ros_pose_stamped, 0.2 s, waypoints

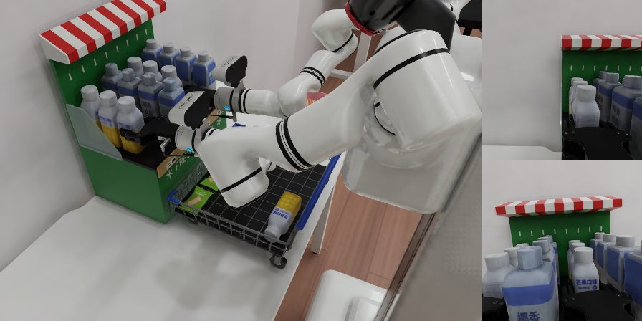R 543 -61 255, 98 0 -18, 0 -100 0, 46. L 545 102 257, 99 0 -15, 0 -100 0, 46. Camera 6 646 783, 33 -68 -65, -90 -44 0
right_pose: {position: {x: 0.5429, y: -0.0610, z: 0.2550}, orientation: {x: 0.768, y: 0.000, z: 0.640, w: 0.000}}
right_gripper: {position: 0.0463}
left_pose: {position: {x: 0.5449, y: 0.1020, z: 0.2572}, orientation: {x: -0.757, y: -0.001, z: -0.653, w: 0.002}}
left_gripper: {position: 0.0455}

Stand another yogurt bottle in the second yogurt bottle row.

right_pose: {position: {x: 0.5430, y: -0.0615, z: 0.2550}, orientation: {x: 0.769, y: -0.001, z: 0.640, w: 0.000}}
right_gripper: {position: 0.0593}
left_pose: {position: {x: 0.5444, y: 0.1004, z: 0.2569}, orientation: {x: -0.757, y: -0.001, z: -0.653, w: 0.002}}
left_gripper: {position: 0.0620}
